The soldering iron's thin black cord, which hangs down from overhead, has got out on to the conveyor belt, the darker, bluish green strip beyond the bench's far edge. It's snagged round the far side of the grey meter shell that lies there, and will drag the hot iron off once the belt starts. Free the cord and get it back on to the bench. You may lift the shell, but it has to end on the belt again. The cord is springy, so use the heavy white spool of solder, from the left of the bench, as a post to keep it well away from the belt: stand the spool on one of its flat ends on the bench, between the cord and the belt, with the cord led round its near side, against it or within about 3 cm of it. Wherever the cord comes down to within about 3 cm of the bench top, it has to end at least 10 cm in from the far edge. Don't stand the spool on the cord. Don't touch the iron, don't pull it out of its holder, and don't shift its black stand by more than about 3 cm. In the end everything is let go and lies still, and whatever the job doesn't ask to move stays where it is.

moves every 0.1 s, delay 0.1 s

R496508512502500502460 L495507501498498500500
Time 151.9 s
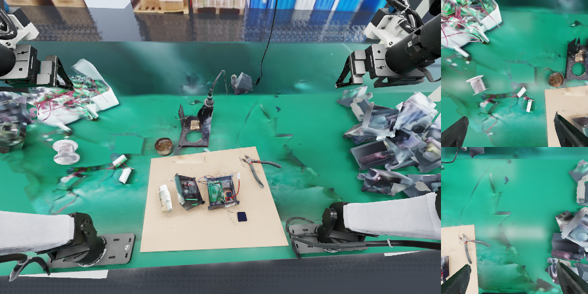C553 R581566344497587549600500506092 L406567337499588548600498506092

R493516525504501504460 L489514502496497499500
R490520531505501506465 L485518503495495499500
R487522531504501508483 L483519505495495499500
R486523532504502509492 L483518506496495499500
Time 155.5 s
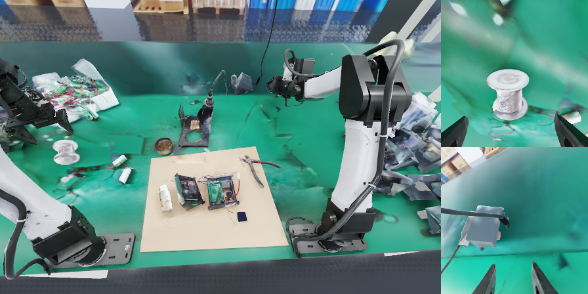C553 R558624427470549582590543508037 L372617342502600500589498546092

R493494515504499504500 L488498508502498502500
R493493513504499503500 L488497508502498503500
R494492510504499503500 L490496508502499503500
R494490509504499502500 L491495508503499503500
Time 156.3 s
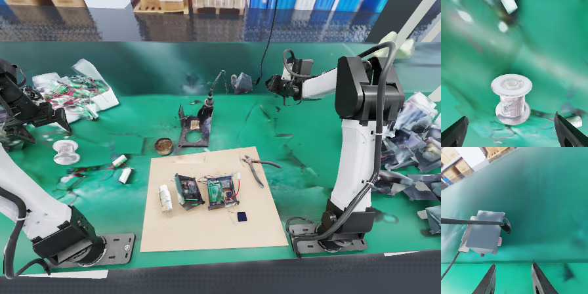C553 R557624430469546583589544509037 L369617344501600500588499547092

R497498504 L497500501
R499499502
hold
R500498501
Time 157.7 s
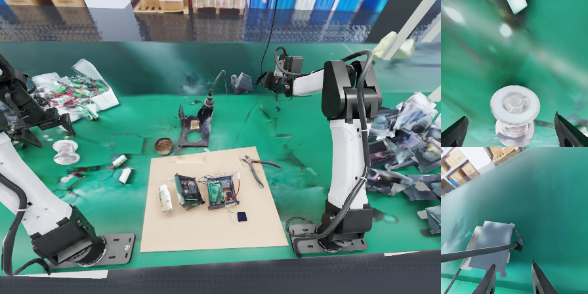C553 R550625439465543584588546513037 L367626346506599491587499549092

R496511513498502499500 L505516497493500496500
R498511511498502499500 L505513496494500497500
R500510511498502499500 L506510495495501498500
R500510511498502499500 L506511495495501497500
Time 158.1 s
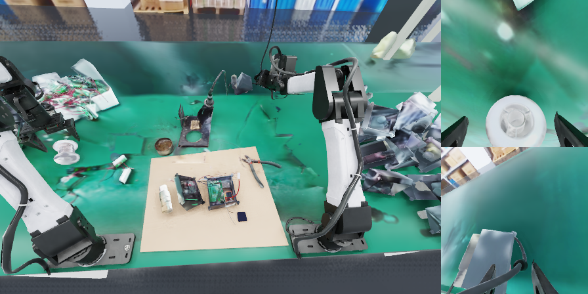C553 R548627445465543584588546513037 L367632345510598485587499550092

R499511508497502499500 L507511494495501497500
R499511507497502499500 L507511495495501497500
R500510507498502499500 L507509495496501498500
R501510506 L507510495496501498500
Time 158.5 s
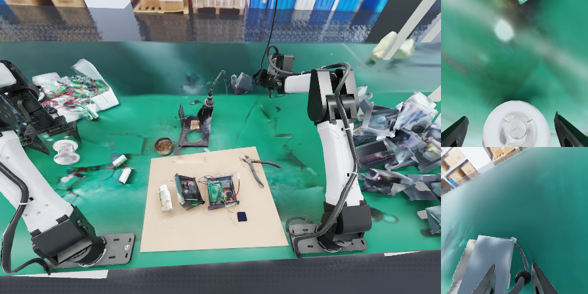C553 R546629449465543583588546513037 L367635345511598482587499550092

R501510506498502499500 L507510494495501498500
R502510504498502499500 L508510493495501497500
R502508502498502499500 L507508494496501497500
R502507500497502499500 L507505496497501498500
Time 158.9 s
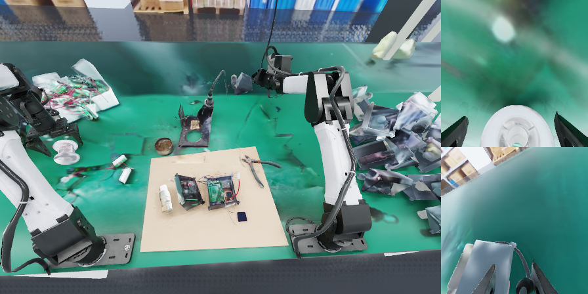C553 R546630451465542584588546513037 L367636344512597480587500550092

R503506500498502499500 L507503496497501498500
R503506499498502499500 L507503496497501498500
R503507499498502499500 L506503496497501498500
R503506499 L506503496
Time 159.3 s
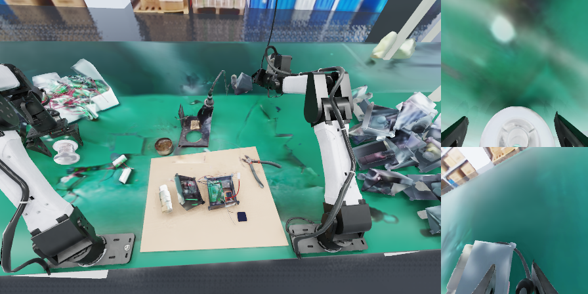C553 R546630451466543584588546512037 L368637344512597479587500550092

R502506499 L505502498
R501504499 L505501498
R501502499 L504501499
L503501499
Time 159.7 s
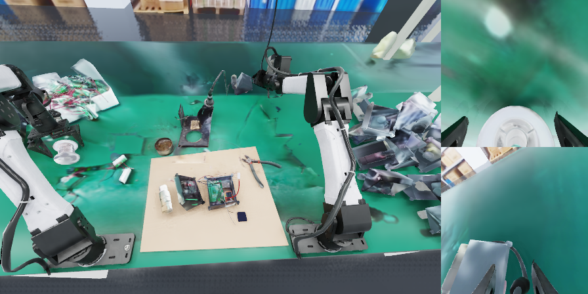C553 R547631451467544584589545510037 L368637344513597478587500549092

L502501498
L501501498
L501501498
L501501498
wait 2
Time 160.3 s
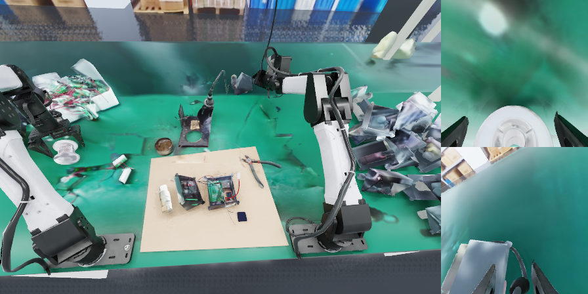C553 R547631451468544584589545510037 L369637343513596477587500549092

hold
hold
R500501499500500500464 L500500500501500500460
R500501499500500500464 L500500500501500500460
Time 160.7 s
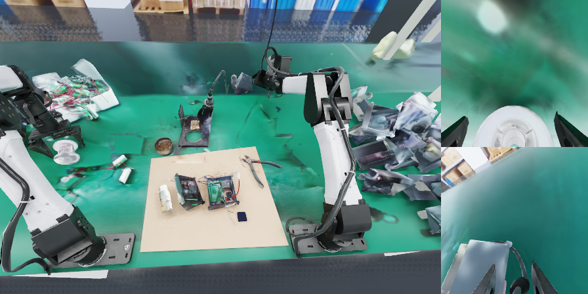C553 R547631451468544584589545510025 L369638343514596477587499549082

R500501499500500500487 L499499501501500501460
L499499501501500501460
L499499501501500501460
L499499501500500501460
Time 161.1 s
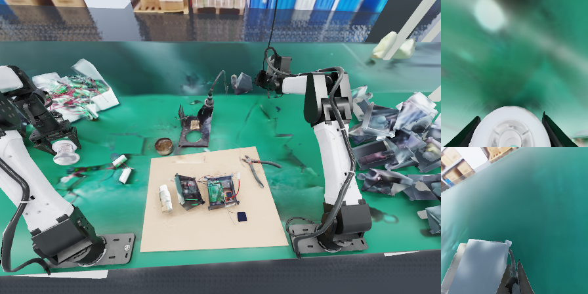C553 R547632450468545583589545510005 L369638343514596477587499549065

hold
R499498501
R500497501
R500497501
R500497501
R500498501
R499498501
R500498501
R499498501
hold
R500498501
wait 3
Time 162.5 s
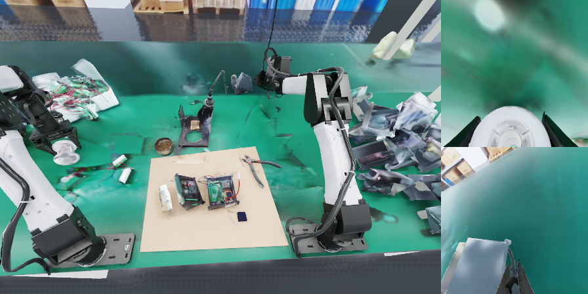C553 R547632450468545583589545510005 L369638343513596477587500549065

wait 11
R499494510503502501496 L501484501505500502490
R498489520507503502496 L502470501509500504490
R498491524508504503496 L503458500511500506490
R493494522508504504496 L507447501514501507490
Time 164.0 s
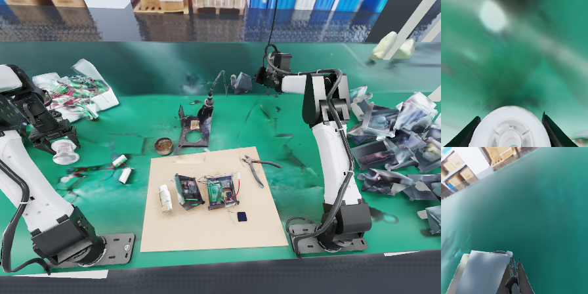C553 R547628455469539587588546511005 L369635343511597480587500549064

R489493520508505505496 L511446501515501507490
R487492517508504505496 L515452499513502505460
R479487511507503506496 L518460499515504505460
R476486506506503507496 L522465498516507504460
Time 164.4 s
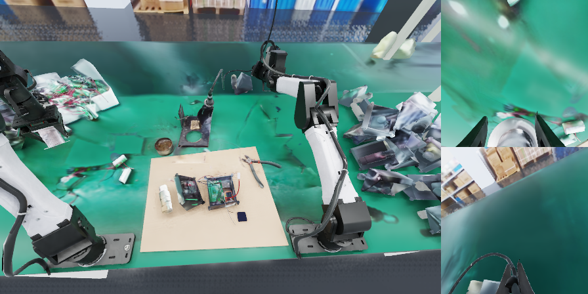C553 R541621462470526592586549515005 L371619344500600495588502548049

R475481502506503508496 L526465498518510505490
R476477499505503508496 L528464500520512505490
R483473496504503507496 L531465500520513505490
R490464495504503507496 L532466500519514505490
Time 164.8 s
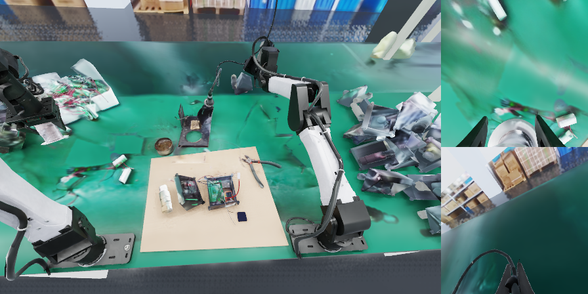C553 R533615462469518593583553517005 L376610344492599512590503543049

R498468496503503505496 L524478500513511502490
R503472497502503503496 L516488500508508500490
R504476498502502502496 L509497500504505498490
R504481498 L508500500502505497490
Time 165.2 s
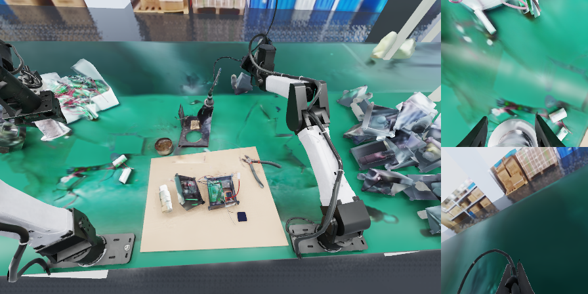C553 R530611462469515594581557517005 L381603343488596524593503537049

R503483497 L508497501503504498490
R503483497 L508497501503504498490
R503483498 L507497501502503498490
R502486499 L505496501502503499490
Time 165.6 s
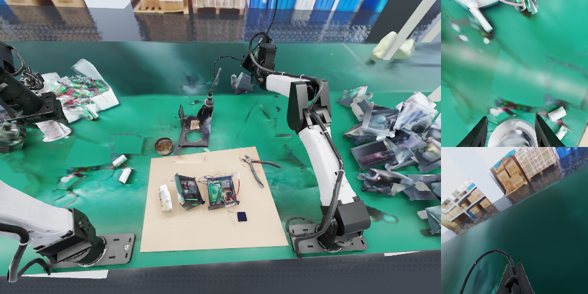C553 R530609462470515594580557517005 L382604343490596525594501535049

R502494500 L503497501
R502502500 L501498500
R501507500
R501506500
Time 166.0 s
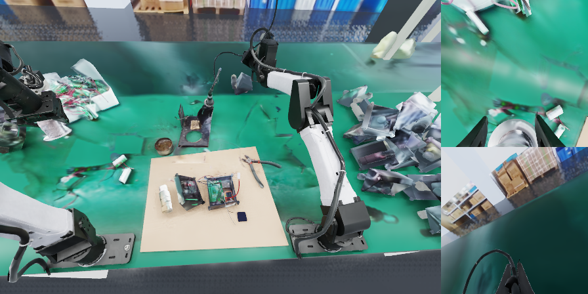C553 R531606461470513595580557517005 L383603344491596527595500533049

R500503500
R500503500
R500502500
R500502500
R500502500
R500502500
R500502500
R500502500
R500502500
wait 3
R505497487496500498496 L510503508502503500490
R511492474492500496496 L519505516505506501490
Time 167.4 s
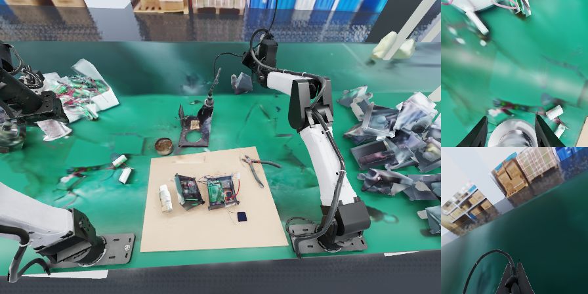C553 R531608460470516594581557516005 L383603344491596527595500532049

R515479466491499494496 L527506522507508501490
R512467477497499495496 L520502514505505500490
R514464477498499495496 L520501514505505499490
R518476472494499493496 L522501517507506500490
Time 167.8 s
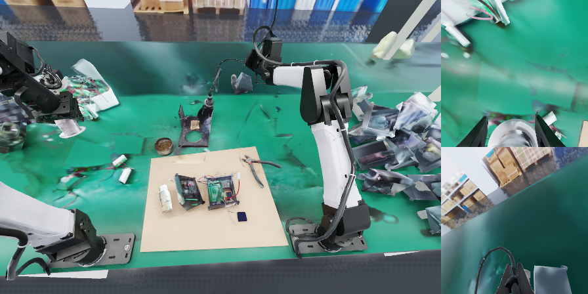C553 R533604451471525592582556511005 L390606350492594532597500523049

R521486465490498492496 L528503522508508500490
R517485476495498494496 L521502514505505499490
R516480476496498494496 L521501514505504498490
R515483470493497493496 L522502518506505499490
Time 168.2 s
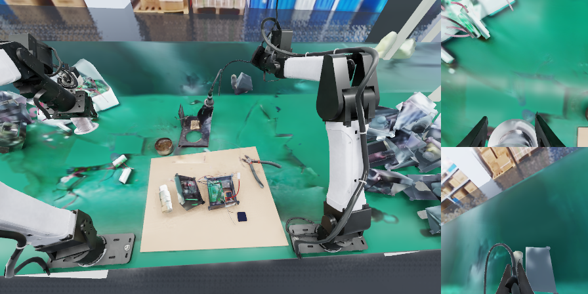C553 R538600441473536589585552505005 L397607356494592539599501514049

R517484463491497492496 L528504522507507499490
R514482476496497494496 L521504514504505498490
R514482475495497495496 L521508515504505498490
R514491468490498494496 L524511520506507499490
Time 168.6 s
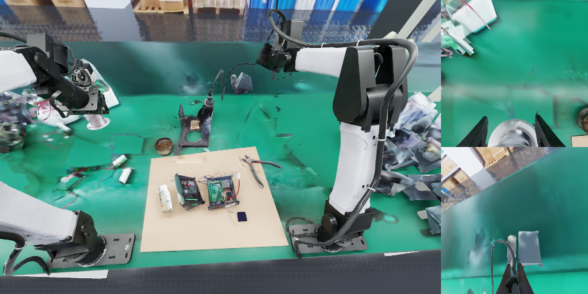C553 R542596431475546585588547501005 L404607362497588547600501506049

R514495465488498494496 L528513522506508499490
R514491465489498495496 L529521521503508499490
R515491463488499495496 L527529521502507500490
R514495466488499495496 L524530519501506500490
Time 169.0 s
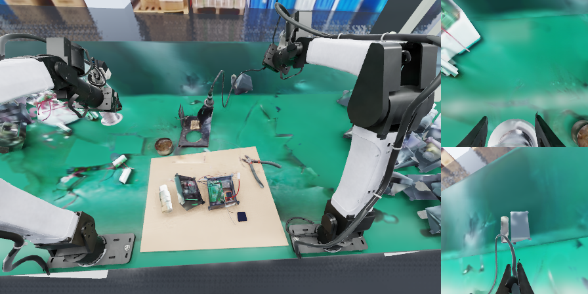C553 R546595416477563574591541493005 L414610371501583556600502495049

R513497466488499495496 L521533516500504500490
R513499464487499495496 L518533516501503501490
R514499467488500495496 L515532514500502502490
R514497467489500495496 L511532509499502502490
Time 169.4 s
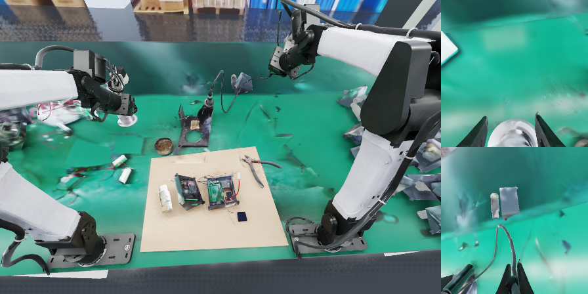C553 R549595403480576562593535487005 L422619376505580559599503487049

R515498464487500494496 L507530508
R514498467488500494496 L504526507499500502490
R515496468489500495496 L503525505
R515494467488500495496 L501524503
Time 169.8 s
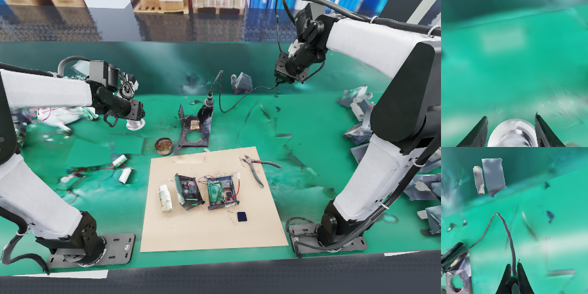C553 R552597391484585549594529481005 L424625379506580560599504485049

R514493470489500495496 L500522502
R513491472490499495496 L499521501
R512489473491499495496 L499520500
R512489474492499496496 L498519500
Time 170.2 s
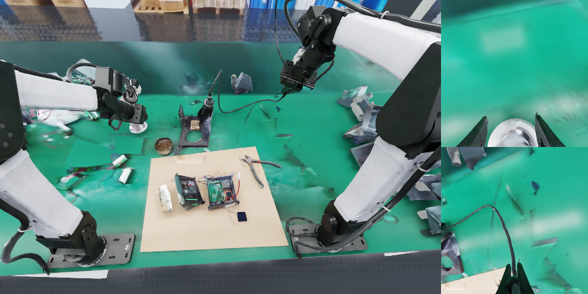C553 R556599376490595530595518475005 L425630379506580560599504485049

R509488487497499497496 L498517500
R508489490497499498496 L498515500
R508491488496499498496 L498514500
R508492488496500498496 L498514501
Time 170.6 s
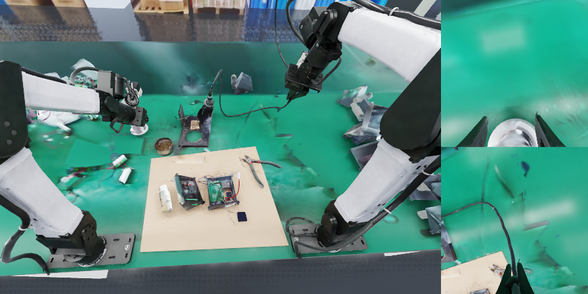C553 R558598369492597522596514474005 L425632379505580560599504485049

R507491491497499498496 L498514500
R507491492498499498496 L498514500
R506491494498499498496 L498513500
R506492495 L498512500
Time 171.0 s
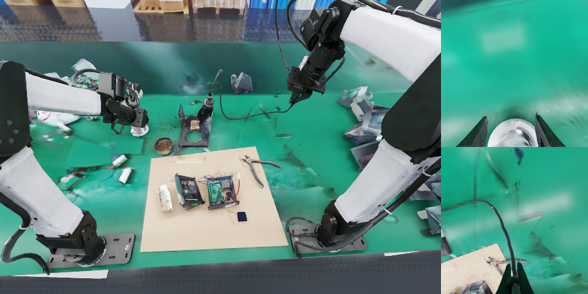C553 R559598366494598518596511473005 L425633379505580560599504485049

R506492495499499499496 L498512500
R506493494498499499496 L498512500
R506494495 L498511500
R504494498 L498511500
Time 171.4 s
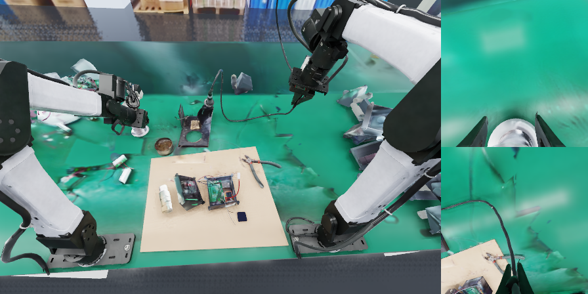C553 R560597364495599516596510473005 L425634379505580560599504485049

R504494500 L498510501
R504494500 L498510500
R504494500 L499508500
R504495500 L499503501
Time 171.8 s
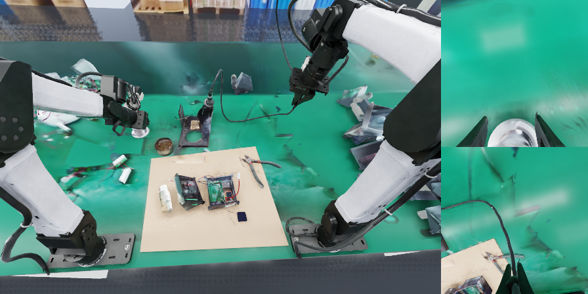C553 R560597363495599515596509473005 L425636379505580559599505485049

R503495502 L500503500
R501496502 L500503500
R501498501 L500503500
L500503500
